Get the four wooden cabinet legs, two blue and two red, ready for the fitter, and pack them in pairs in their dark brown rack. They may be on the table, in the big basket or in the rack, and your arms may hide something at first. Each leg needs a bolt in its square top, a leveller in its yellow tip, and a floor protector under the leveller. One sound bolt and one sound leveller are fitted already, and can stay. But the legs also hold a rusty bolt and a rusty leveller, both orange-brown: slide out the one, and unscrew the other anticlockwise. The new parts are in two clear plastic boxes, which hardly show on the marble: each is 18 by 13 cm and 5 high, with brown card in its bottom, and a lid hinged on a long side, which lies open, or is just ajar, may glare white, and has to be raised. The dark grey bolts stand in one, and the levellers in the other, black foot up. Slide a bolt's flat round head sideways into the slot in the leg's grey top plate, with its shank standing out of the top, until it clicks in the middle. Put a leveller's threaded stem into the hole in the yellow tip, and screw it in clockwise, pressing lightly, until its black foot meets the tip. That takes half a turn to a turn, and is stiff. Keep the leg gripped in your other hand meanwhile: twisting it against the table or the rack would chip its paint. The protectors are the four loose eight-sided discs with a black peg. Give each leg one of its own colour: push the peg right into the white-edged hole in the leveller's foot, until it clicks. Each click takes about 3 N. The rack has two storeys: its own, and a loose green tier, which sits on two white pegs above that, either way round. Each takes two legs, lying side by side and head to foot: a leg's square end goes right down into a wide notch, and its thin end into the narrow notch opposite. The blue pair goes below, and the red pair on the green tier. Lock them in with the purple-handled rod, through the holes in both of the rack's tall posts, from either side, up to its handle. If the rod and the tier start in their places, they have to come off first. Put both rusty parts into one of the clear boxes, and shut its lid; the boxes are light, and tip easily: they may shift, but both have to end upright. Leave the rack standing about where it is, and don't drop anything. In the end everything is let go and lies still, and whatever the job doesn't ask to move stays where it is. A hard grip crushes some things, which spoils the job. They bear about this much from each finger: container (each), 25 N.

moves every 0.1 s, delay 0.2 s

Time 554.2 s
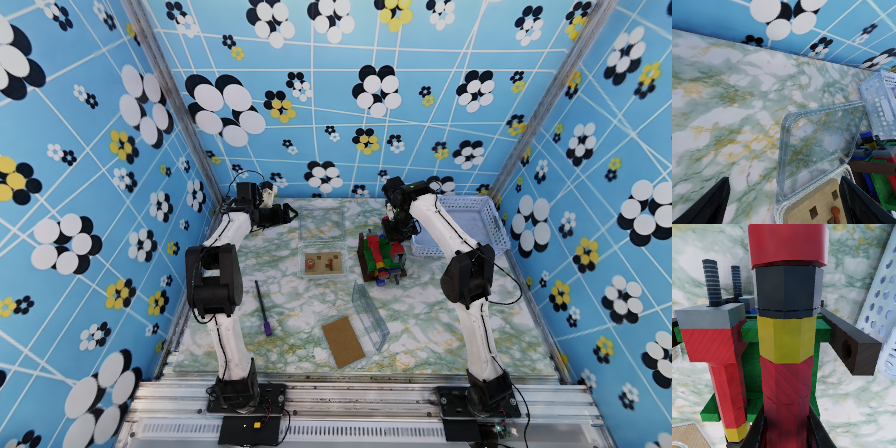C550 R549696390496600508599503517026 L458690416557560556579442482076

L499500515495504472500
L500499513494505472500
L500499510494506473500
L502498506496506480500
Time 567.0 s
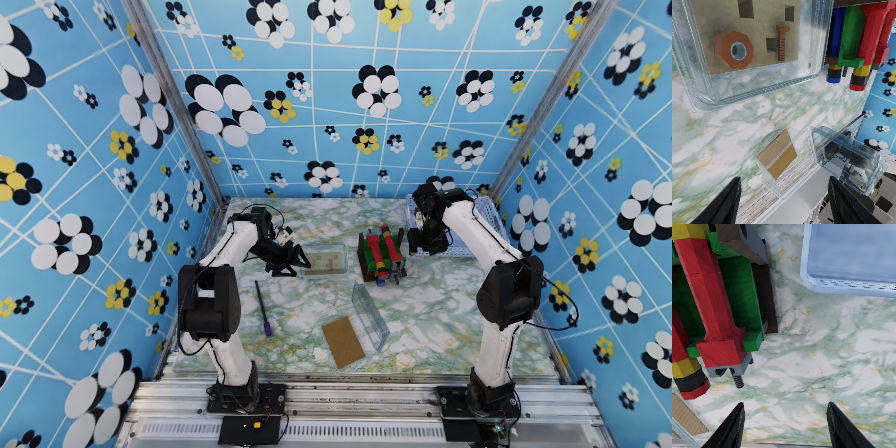C550 R570688373498600505600502503060 L475691359565576495576435507059

R533495480502508500500 L485501469497493519500
R532492483503509500500 L482500466499492522494
R526492488504507500500 L479502463501490525494
R515495492503504500500 L475506461502488527491
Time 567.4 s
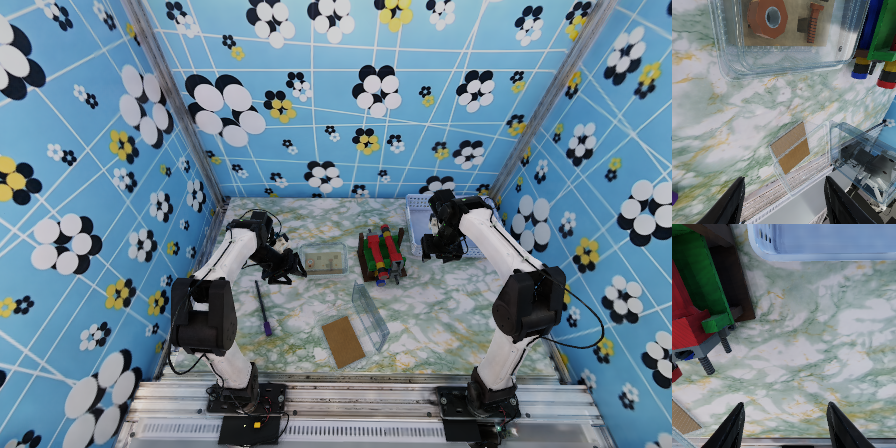C550 R579688367498600506600502495060 L472692352554584496584446512051

R508496497 L473507463503487529494
R504497501 L471509466505487529490
R503497501 L470511469507487529493
R503497500 L468512470510487529494
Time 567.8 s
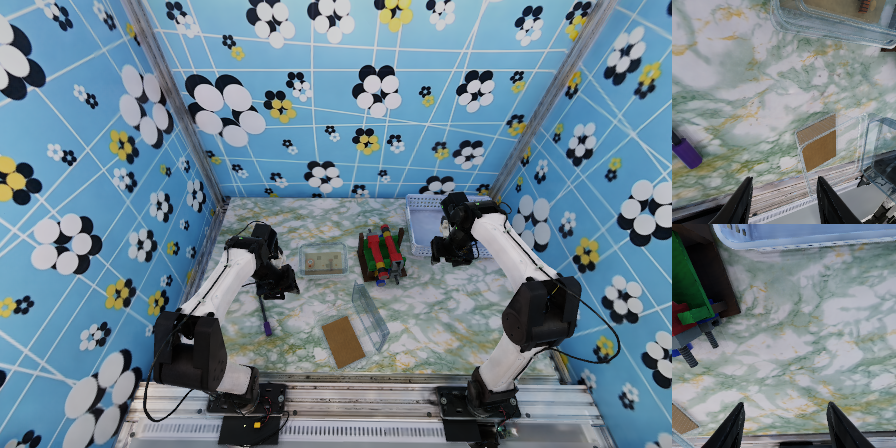C550 R582687365498600507600503492060 L467695340534594501593467518040

R503497500 L467511473513487528500
R503497500 L468511477517487527500
R502497500 L467512481520487525500
R502498500 L468513486522488523500
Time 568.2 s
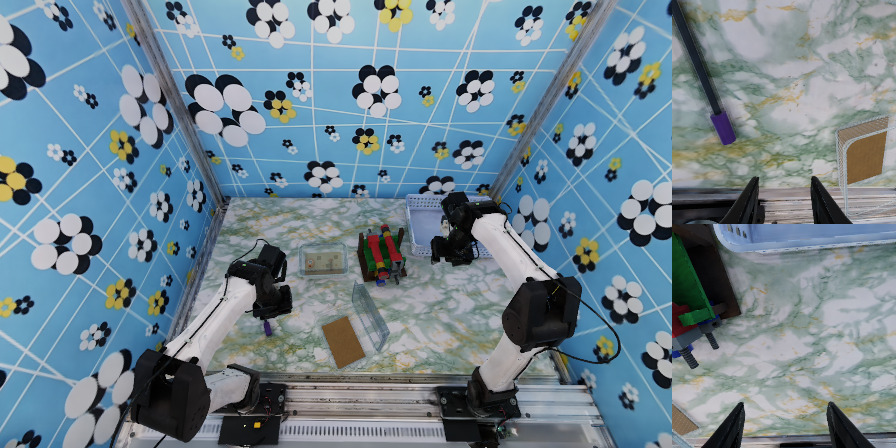C550 R582687365498600508600503492060 L462701329511599511597487522034

L468512491525488520500
L475505499520489515500
L477504504521489512500
L479503508521490511500
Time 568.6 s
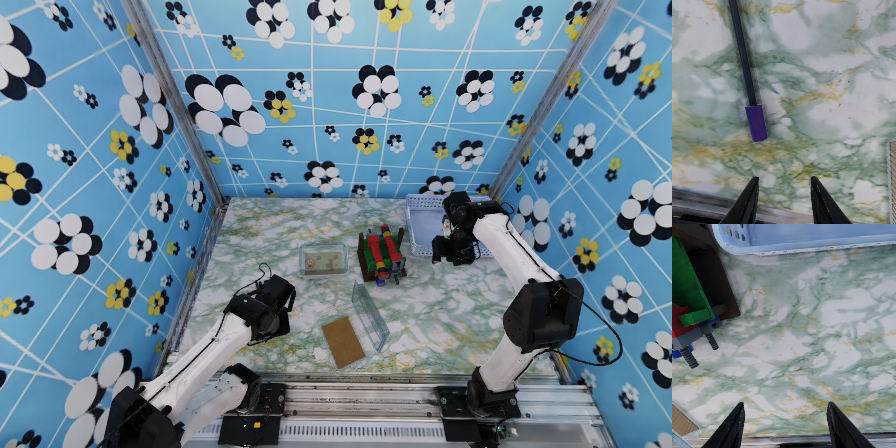C550 R583687366498600509600503491060 L456708322494596528597499524034

L481507504520492510500
L482503506519492508500
L485499510518491506500
L486498511517491506500
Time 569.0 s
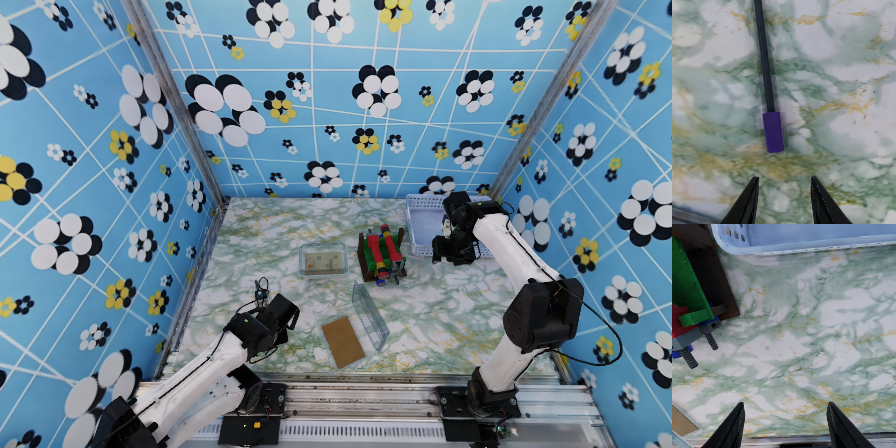C550 R583687366498600509600503491060 L453712322486590541596502528034

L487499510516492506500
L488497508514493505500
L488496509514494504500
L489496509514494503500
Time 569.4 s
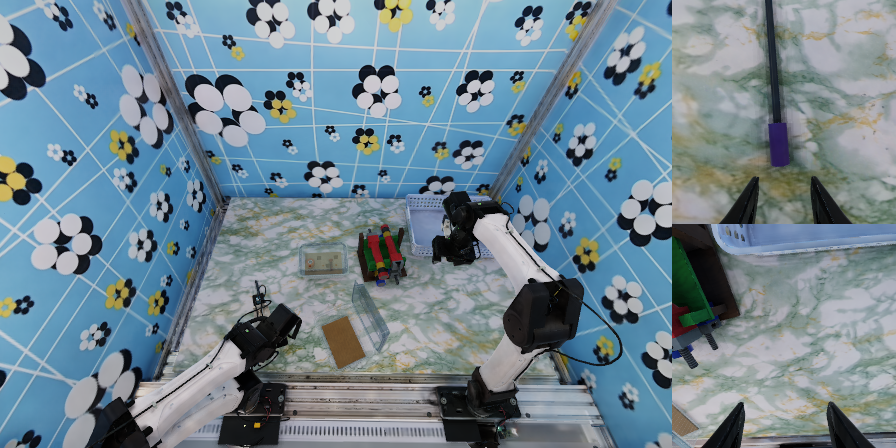C550 R583687366498600509600503491060 L451715323482586549595502532034

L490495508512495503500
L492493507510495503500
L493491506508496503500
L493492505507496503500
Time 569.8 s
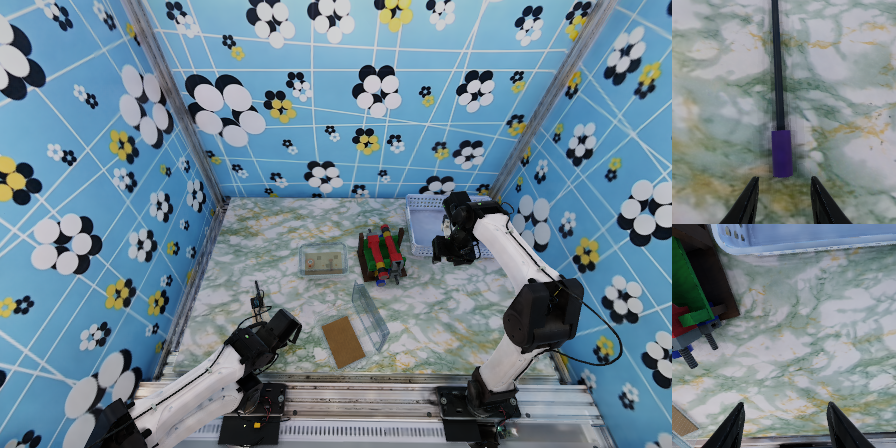C550 R583687366498600509600503491060 L450716324481582553594500534034

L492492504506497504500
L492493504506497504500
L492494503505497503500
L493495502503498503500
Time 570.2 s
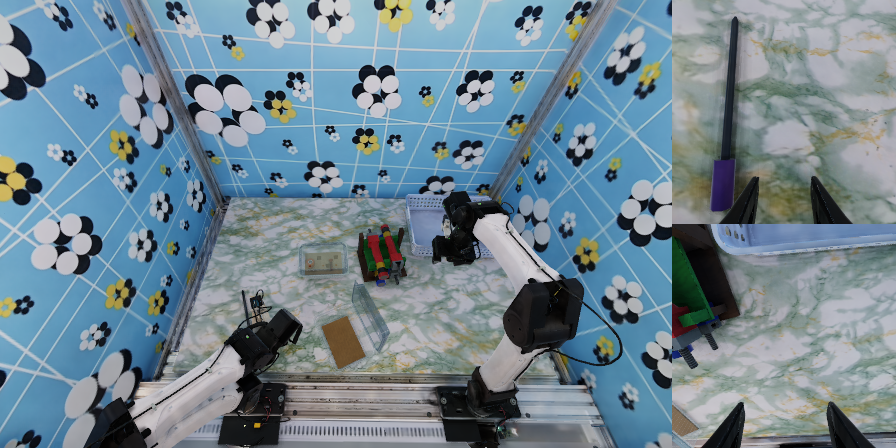C550 R583687366498600509600503491060 L450715325480581556594499535034

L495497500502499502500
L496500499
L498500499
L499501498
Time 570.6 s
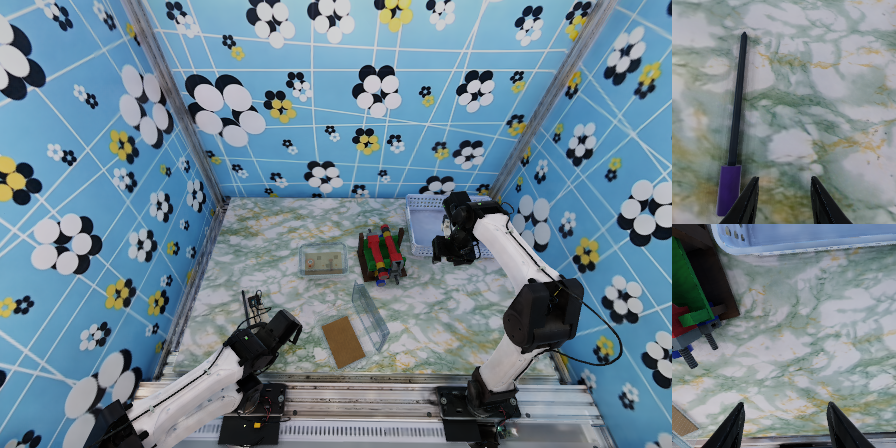C550 R583687366498600509600503491060 L449713326477578558593500537034

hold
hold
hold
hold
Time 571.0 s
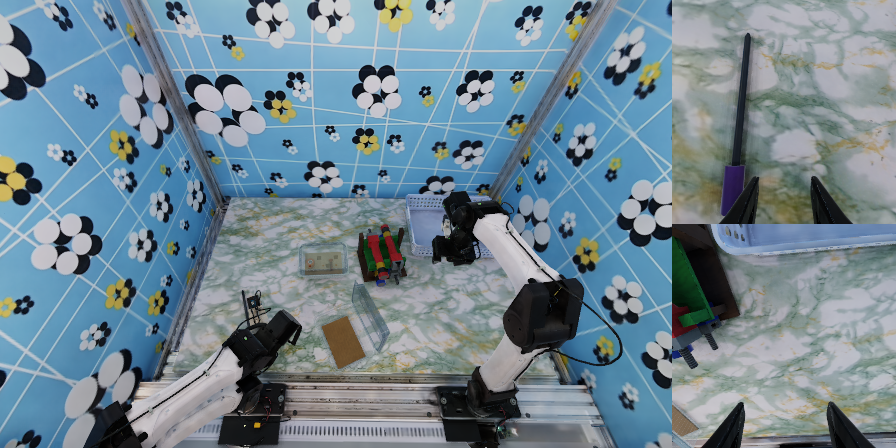C550 R583687366498600509600503491060 L448713325477578558593500537034

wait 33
L497498498498500500500
L494495495495500500500
L487492488491501499500
L483488485488501498500
L485486486488502498500
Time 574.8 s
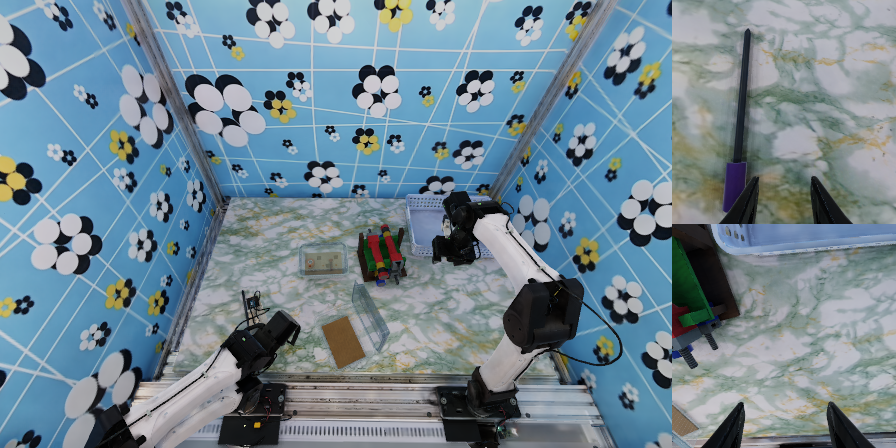C550 R583687366498600509600503491060 L446714323477580555593501538034

L489492486488504498500
L492499486488506497500
L494501488490505496500
L497500491492505496500
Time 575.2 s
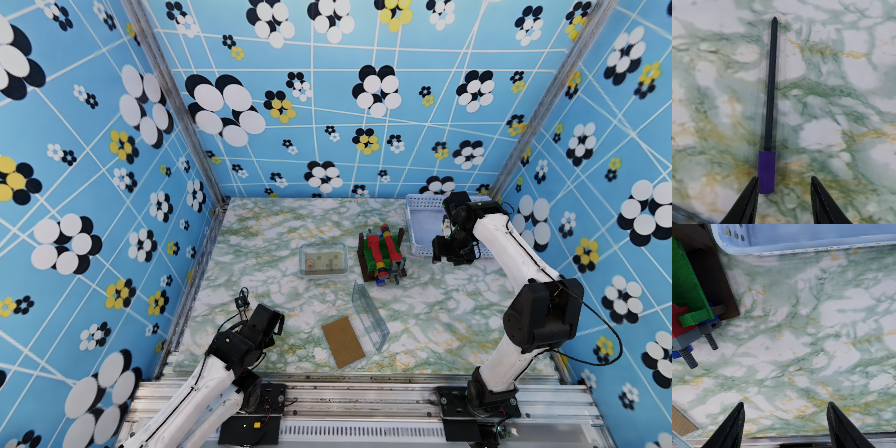C550 R583687366498600509600503491060 L441712319478586545591502540034

L500499494494506496500
L500499497496505496500
L500500499497504496500
L501502499498504496500
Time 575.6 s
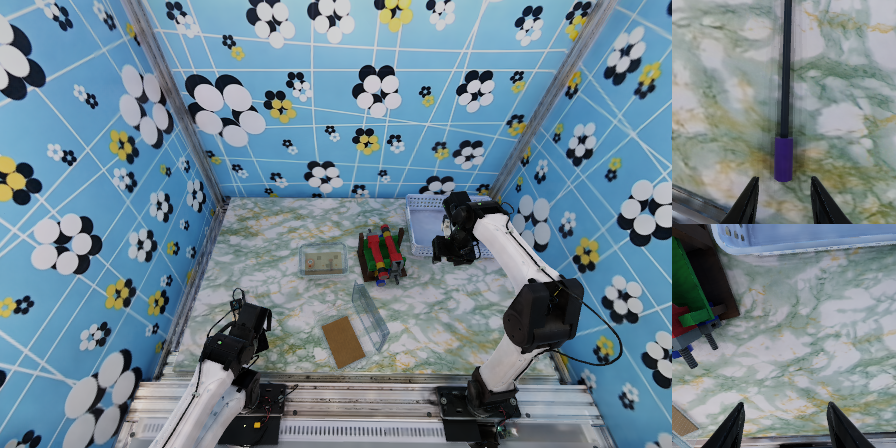C550 R583687366498600509600503491060 L439713316481590538592503539034

L502501500499504497500
L502500501500504498500
L502500502500503499500
L501500502
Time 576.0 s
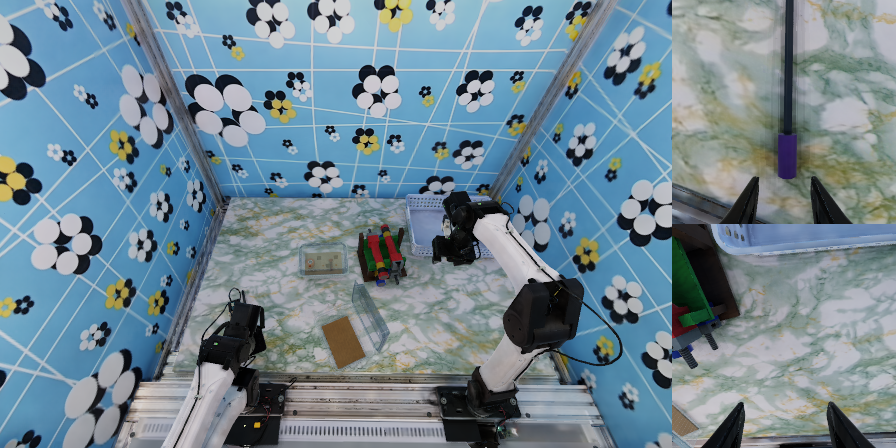C550 R583687366498600509600503491060 L438714316484592537593501537034

L501499502
L501499502
L501499502
L500499502
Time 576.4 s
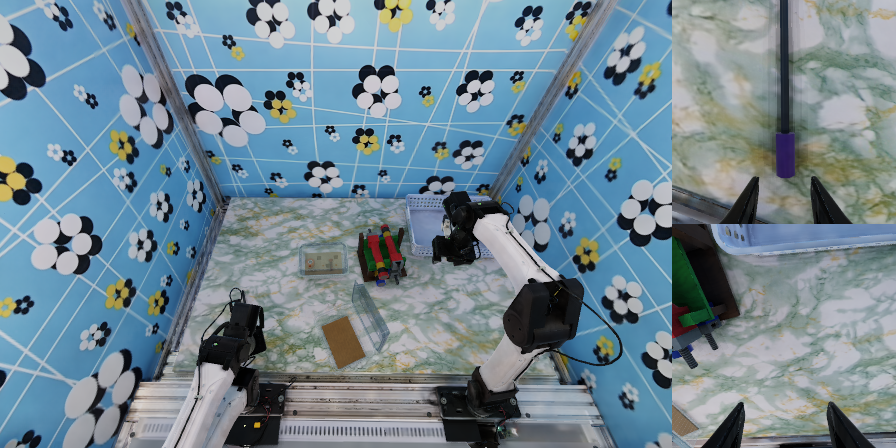C550 R583687366498600509600503491060 L439714315485592537593501536034

L500499502
hold
hold
hold
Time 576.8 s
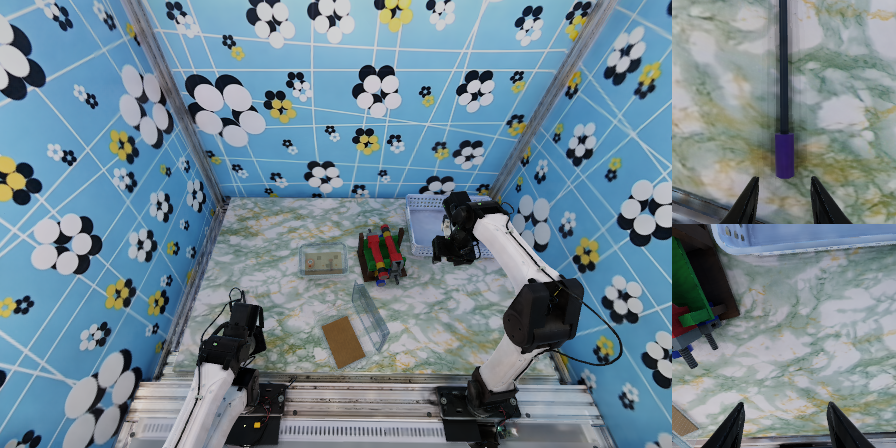C550 R583687366498600509600503491060 L439714316485592537593500536034

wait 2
L500502501
L500505501
L499512503
L498518503
L498515502
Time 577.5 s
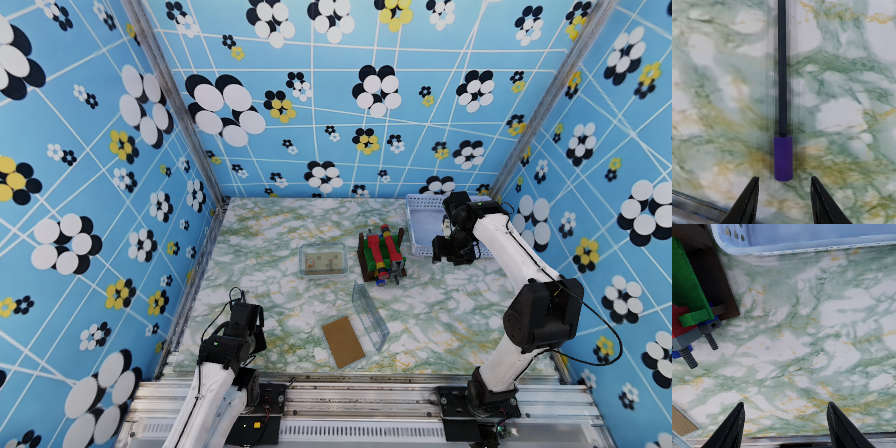C550 R583687366498600509600503491060 L439715316486592537593500536034

L499513504
L499510506
L499512505
L499509503
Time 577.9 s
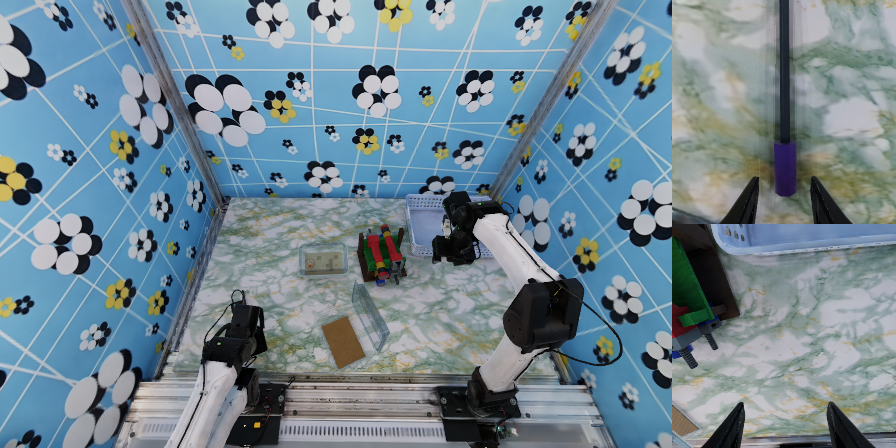C550 R583687366498600509600503491060 L438720317485592536593501536034

L500508503
L500508503
L499509503
L499508502
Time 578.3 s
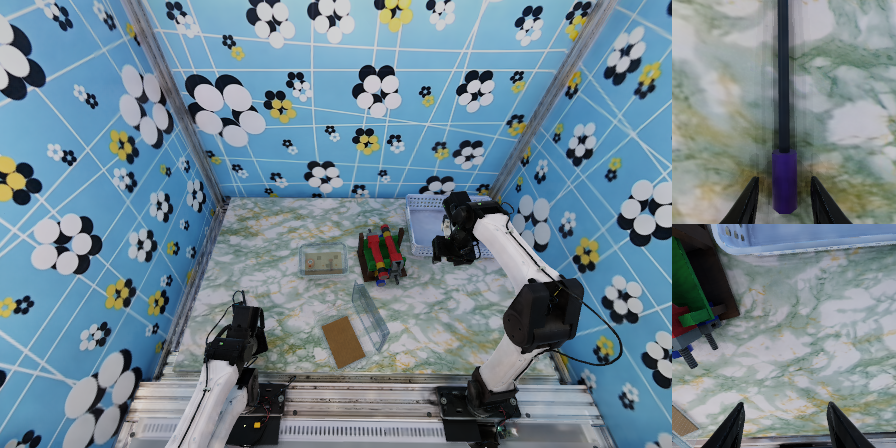C550 R583687366498600509600503491060 L438722318485592537593500536034

L499506502
L500504502
L500503501
L500502500
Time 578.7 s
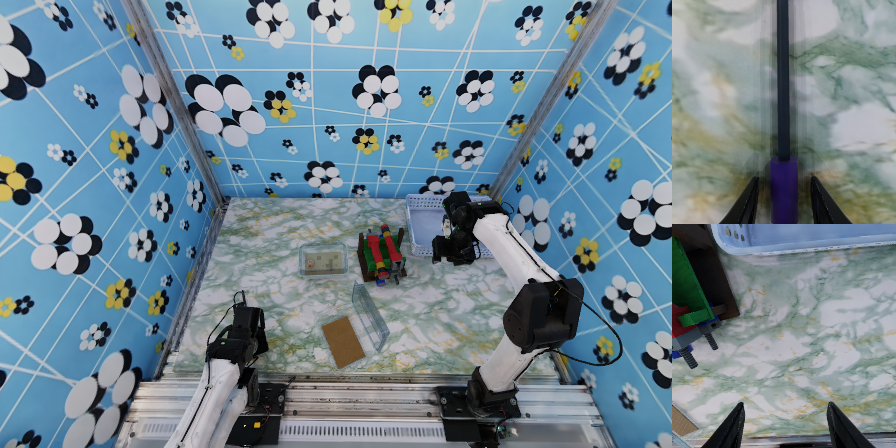C550 R583687366498600509600503491060 L438724318485592537593500536034

L499502499
L499502499
L499502499
L500502499500500500466
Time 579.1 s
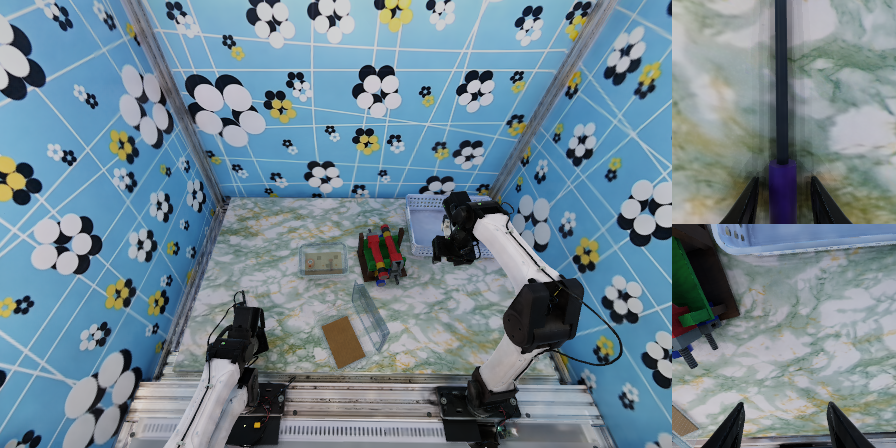C550 R583687366498600509600503491060 L438724318485592537593500536034

L500501499500500500466
L500501499500500500484
L500500499500499500483
L500501499500500500483
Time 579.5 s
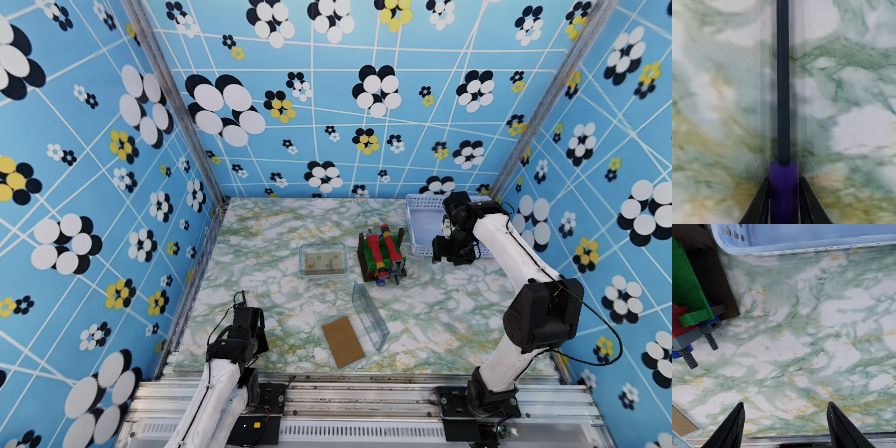C550 R583687366498600509600503491060 L438725318486592537593500536018

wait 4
L500496499
L500493499
L500483500
L500473501499502500490
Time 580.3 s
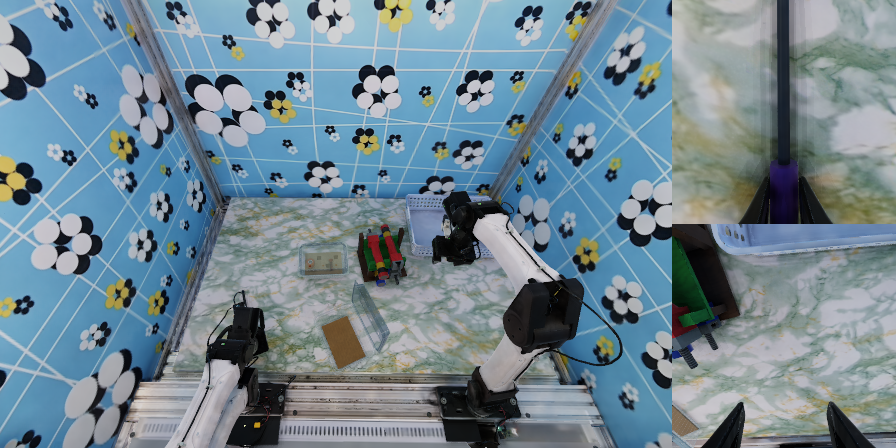C550 R583687366498600509600503491060 L438724318485592537593500536018

L500462511499507500490
L500455520499512501490
L501456530497518502490
L504458538497524502490
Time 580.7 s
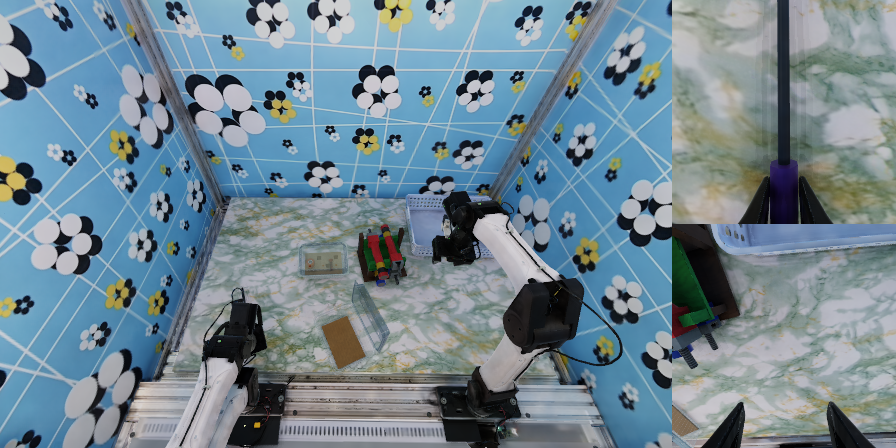C550 R583687366498600509600503491060 L437716320486592536594501533018

L505463543499526502490
L506466545501527502490
L505473537503522501490
L506474539504523501490
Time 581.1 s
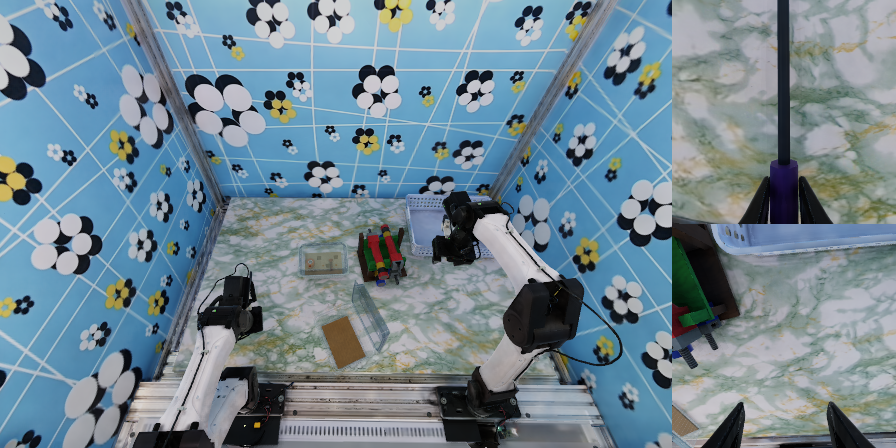C550 R583687366498600509600503491060 L438707330492595531599504512018

L506474543505524501490
L505478537505520501490
L506478540506521501490
L508477542506523501490
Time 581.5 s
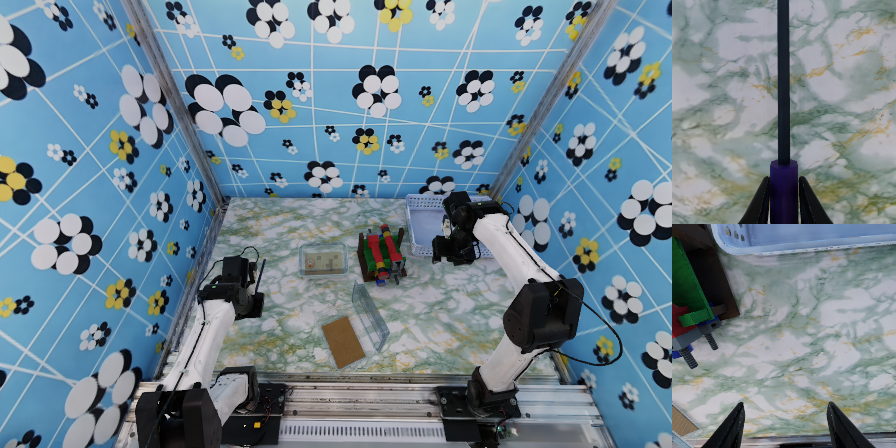C550 R583687366498600509600503491060 L439703340498595531600505491018

L509476549506526501490
L511476552507528500490
L512478550508529500490
L514479548508529500490
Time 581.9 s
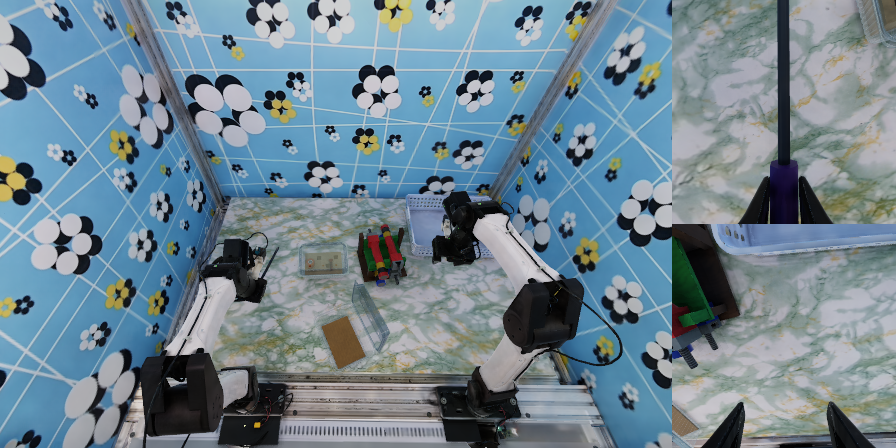C550 R583687366498600509600503491060 L441699351504595532595506470018

L515480547508530501490
L517482546509530501490
L520484545509530500490
L522486543509530500490
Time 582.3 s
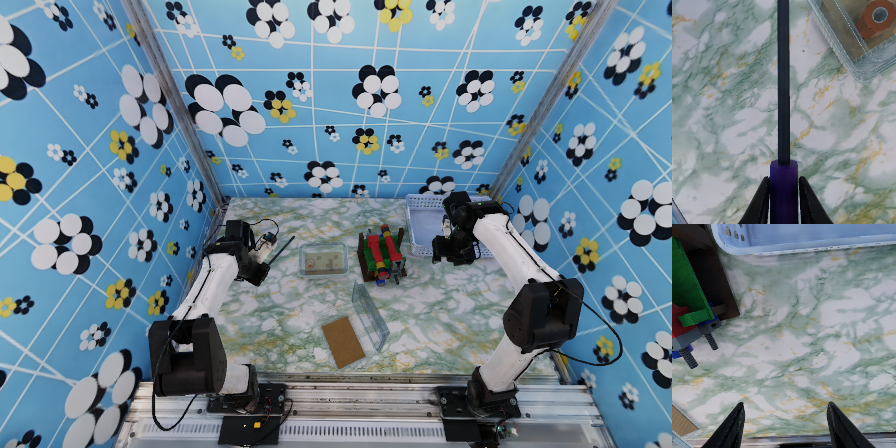C550 R583687366498600509600503491060 L444696363512594533584508447018

L526487542509530499490
L528488540509531499490
L531490538510531499490
L533493536510530499490
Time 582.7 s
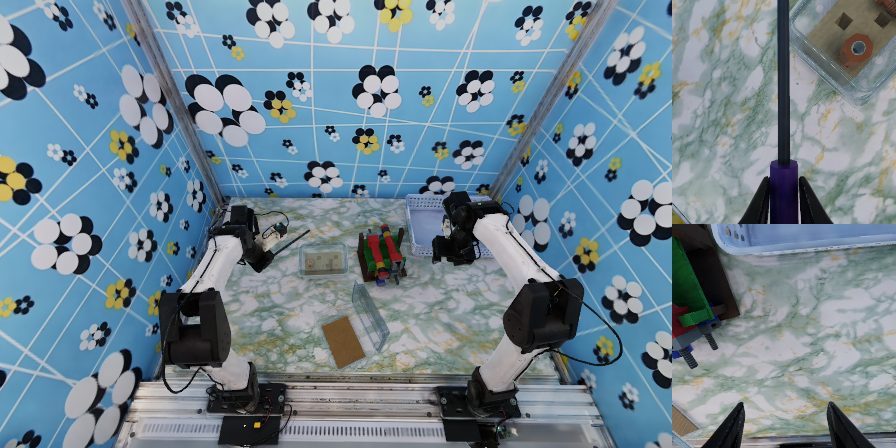C550 R583687366498600509600503491060 L448695374519592533567512427018

L537496532509530499490
L538497529509529498490
L530495522508522497490
L527496517508519497490
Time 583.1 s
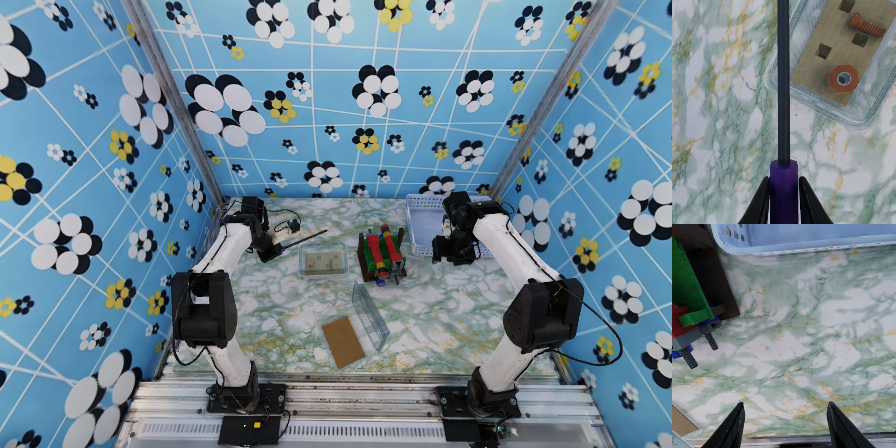C550 R583687366498600509600503491060 L457696383527591531544517412018

L525495515507516497490
L526496516507515497490
L524496515506513497490
L521496513505511496490
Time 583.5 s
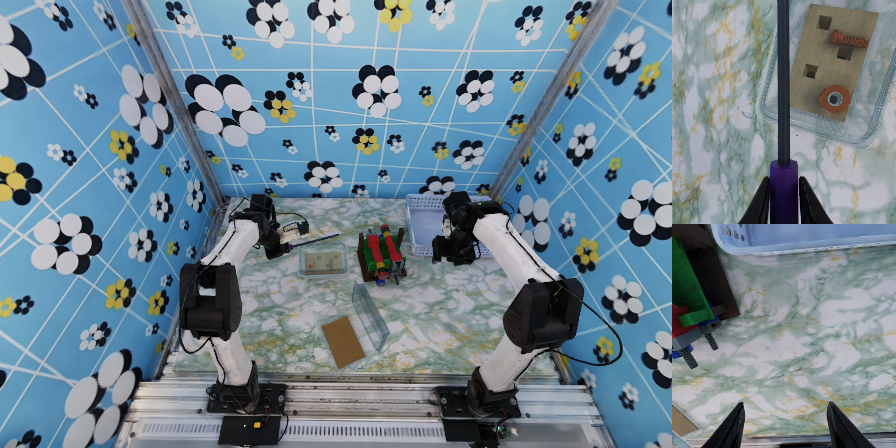C550 R583687366498600509600503491060 L462697385532590530530520407018

L519495512504509496490
L519495511504508496490
L519495510504508496490
L517495509504507496490
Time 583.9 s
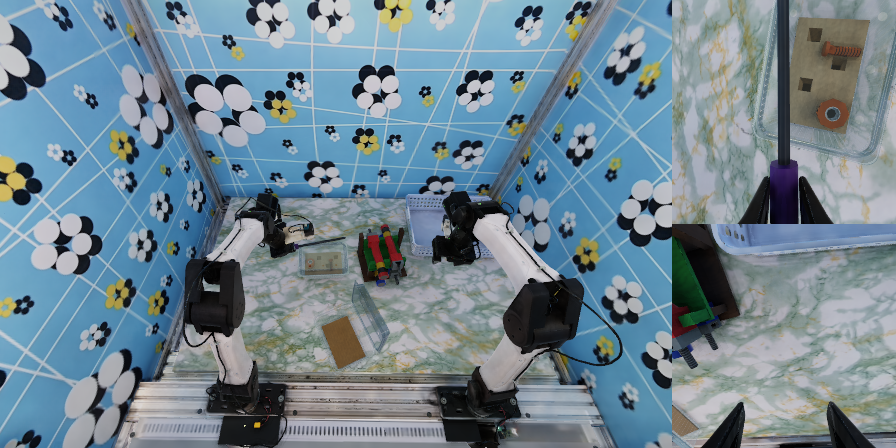C550 R583687366498600509600503491060 L466698386534590529523522405018

L516496509504507496490
L516496509504506496490
L515496509503506496490
L513496508502505496490
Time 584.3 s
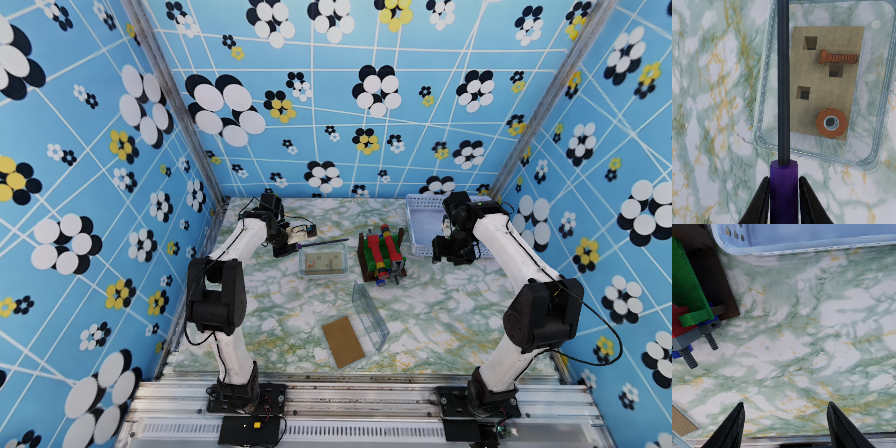C550 R583687366498600509600503491060 L468698387535589529519524405018

L511496507501504496490
L510494507502503496490
L509493507502503496490
L509494507502503496490
